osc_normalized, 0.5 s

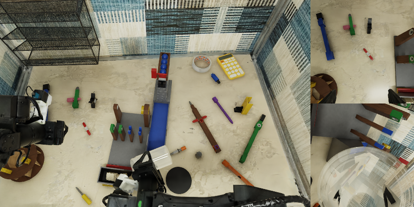R 196 -33 127, 88 -10 -47, 48 34 81, 63. L 295 271 205, 48 -7 -87, -15 -99 0, 78. Camera 19 -46 827, 49 -2 -87, -5 -100 -1

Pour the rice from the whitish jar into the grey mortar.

[0.266, -0.341, 0.159, 0.531, -0.010, -0.119, 0.52, 0.000, 0.000, 0.000, 0.000, 0.000, 0.000, -0.65]
